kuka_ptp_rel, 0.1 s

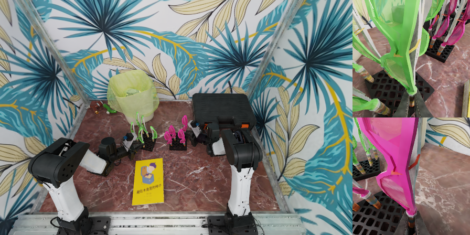R joints 6 124 50 49 -46 -16, 447 -133 35, 53 79 -31, 81 -58 -7, 9. L joints -13 112 29 63 38 12, 365 113 52, 56 -77 -30, -80 -60 4, 10. Camera -33 -62 793, 62 -2 -79, -1 -100 1

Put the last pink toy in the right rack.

R: PTP_REL {A1 -0.04, A2 0.34, A3 -0.01, A4 0.64, A5 -0.15, A6 0.12}
R: GRIP(0.0)
L: PTP_REL {A1 -0.01, A2 0.15, A3 -0.04, A4 0.42, A5 0.07, A6 0.00}
L: GRIP(0.0)
